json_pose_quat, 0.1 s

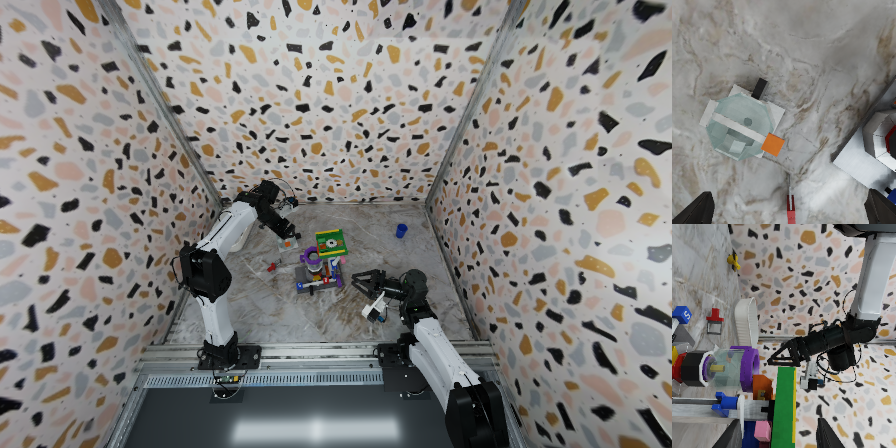R 181 -124 221, 28 96 -3, 1 3 100, 45. L 425 147 188, 27 -26 -93, -68 -74 0, 92. Camera -138 -48 898, 64 -2 -77, -1 -100 1
{"right": {"position": [0.181, -0.124, 0.221], "rotation": [0.098, 0.104, 0.711, 0.689], "gripper": 0.045}, "left": {"position": [0.425, 0.147, 0.188], "rotation": [0.072, 0.915, -0.356, 0.177], "gripper": 0.092}}

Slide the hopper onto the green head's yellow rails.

{"right": {"rotation": [0.099, 0.103, 0.710, 0.689], "gripper": 0.046}, "left": {"position": [0.450, 0.168, 0.152], "rotation": [0.055, 0.940, -0.279, 0.187], "gripper": 0.094}}
